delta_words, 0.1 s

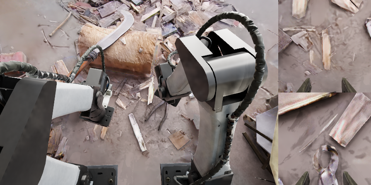R 147 701 259, 19 94 30, 85 -1 -53, 48. L -127 626 134, -1 100 -1, 97 0 -26, 44. Camera 725, 2 93 36, 100 -2 0

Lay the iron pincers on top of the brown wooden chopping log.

R down 11 near 5 tipnear 1 open 1 L right 0 close 1
